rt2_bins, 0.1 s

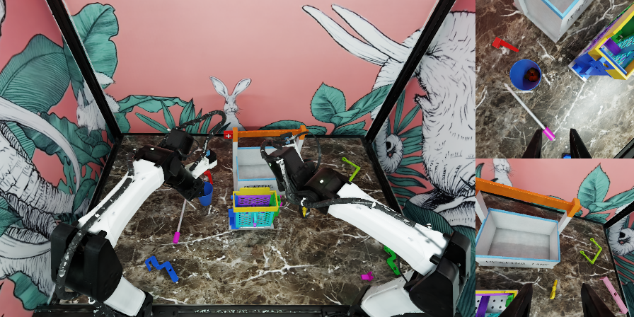R 343 -123 285, 82 -16 -55, 2 -95 31, 49. L 314 160 200, 25 -30 -92, -71 -71 4, 26. Camera -136 48 887, 64 -1 -76, 0 -100 1

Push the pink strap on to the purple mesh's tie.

0 134 121 123 122 135 127 113 128 128 128 128 128 128 183
